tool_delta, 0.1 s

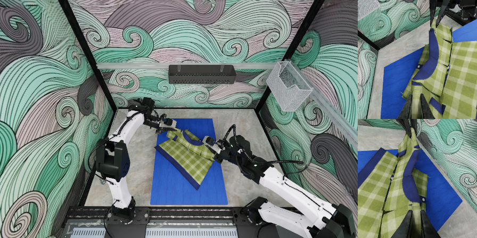R 144 663 400, -61 45 65, 52 -39 76, 11. L -20 649 492, 89 46 -4, -24 40 -89, 11. Camera 899, 0 76 65, 100 0 0

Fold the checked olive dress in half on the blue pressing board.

R546526478494516493489 L549491475510510506489
